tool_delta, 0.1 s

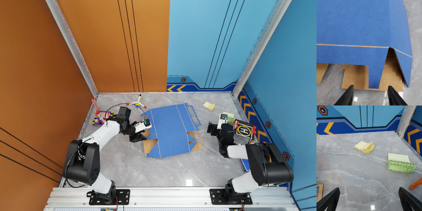R 369 790 522, 15 38 91, 99 -2 -15, 93. L -95 775 436, 62 77 14, 23 0 -97, 51. Camera 875, -1 76 65, 100 1 0

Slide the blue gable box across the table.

R500500500 L509503497499501503501
